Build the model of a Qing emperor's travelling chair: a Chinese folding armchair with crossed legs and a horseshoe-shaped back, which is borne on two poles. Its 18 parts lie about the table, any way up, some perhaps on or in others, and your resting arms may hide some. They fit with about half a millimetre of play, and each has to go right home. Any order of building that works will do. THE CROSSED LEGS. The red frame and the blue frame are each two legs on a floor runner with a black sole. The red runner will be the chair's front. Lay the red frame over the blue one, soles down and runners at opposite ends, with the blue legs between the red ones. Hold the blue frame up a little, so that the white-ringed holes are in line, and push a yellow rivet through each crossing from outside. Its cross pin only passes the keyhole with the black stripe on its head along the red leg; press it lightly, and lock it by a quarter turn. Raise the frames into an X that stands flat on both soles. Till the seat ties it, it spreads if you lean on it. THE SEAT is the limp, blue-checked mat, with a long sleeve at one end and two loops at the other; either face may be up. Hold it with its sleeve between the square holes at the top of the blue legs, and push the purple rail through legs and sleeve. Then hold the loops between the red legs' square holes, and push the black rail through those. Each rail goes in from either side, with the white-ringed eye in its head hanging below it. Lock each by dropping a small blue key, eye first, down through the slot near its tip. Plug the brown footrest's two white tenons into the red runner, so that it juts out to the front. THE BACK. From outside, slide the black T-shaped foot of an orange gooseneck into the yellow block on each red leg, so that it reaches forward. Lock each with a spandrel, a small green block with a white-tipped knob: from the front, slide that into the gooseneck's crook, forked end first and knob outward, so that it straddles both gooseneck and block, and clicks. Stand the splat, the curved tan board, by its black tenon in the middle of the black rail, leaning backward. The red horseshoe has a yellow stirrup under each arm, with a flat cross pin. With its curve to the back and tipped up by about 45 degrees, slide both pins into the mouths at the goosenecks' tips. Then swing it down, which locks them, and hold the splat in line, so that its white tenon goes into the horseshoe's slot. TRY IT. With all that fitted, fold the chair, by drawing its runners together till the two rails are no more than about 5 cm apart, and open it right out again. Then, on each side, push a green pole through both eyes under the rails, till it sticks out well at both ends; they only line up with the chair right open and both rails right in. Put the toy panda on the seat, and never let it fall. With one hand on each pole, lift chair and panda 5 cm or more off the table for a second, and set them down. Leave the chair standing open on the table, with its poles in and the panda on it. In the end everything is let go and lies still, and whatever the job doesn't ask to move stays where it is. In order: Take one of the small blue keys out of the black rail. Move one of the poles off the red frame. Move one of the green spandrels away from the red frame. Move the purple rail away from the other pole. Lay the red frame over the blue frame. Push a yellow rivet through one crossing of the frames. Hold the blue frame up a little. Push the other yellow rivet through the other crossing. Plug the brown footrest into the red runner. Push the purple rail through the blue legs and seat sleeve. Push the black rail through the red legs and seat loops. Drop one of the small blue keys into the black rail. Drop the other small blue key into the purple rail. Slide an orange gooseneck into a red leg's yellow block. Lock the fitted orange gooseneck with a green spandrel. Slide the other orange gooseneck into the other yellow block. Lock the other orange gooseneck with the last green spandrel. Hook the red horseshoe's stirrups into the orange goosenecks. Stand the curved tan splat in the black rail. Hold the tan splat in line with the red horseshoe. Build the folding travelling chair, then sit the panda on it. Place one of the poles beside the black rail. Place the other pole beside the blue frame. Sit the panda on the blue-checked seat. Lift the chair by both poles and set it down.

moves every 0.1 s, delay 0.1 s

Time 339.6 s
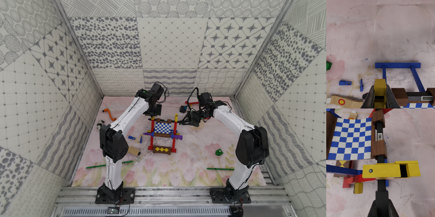C551 R530677368430571507511501599016 L486670381503594534599501489017

R493500501
R493500501
R492500501
R492500501
